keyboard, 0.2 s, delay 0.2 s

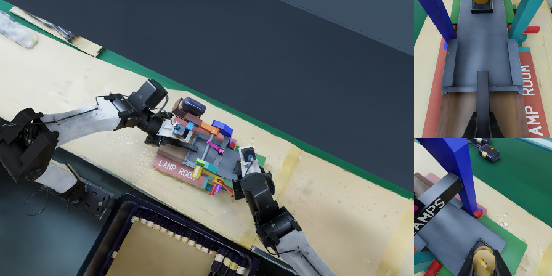R 104 937 187, -17 64 75, 97 -1 23, 22. L -82 985 266, 64 71 -28, -39 -1 -92, 14. Camera 1053, 0 96 27, 100 0 0

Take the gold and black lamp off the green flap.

R> d36 r3 w38 e5 x22 L> x14
